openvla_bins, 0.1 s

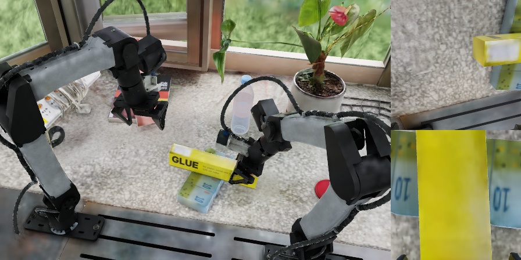R 114 112 999, -50 52 69, 31 -64 71, 82. L -132 -17 936, 16 70 69, 93 13 -34, 93. Camera 833, 2 -73 -68

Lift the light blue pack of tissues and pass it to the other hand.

128 129 128 128 128 128 111 128 128 128 128 128 128 255
